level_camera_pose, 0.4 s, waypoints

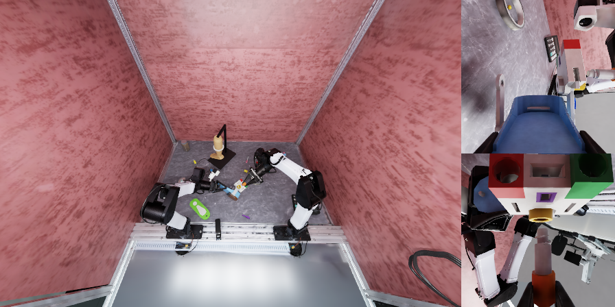R 92 671 343, -76 48 -44, 63 38 -67, 17. L -36 765 355, 96 28 -2, 27 -93 -27, 68. Camera 873, 1 77 64, 100 -1 0
R523668336424548456563538433017 L491691339596528498527407473068

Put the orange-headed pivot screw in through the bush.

R521668335424545454563537431000 L491691339596528498527408473027
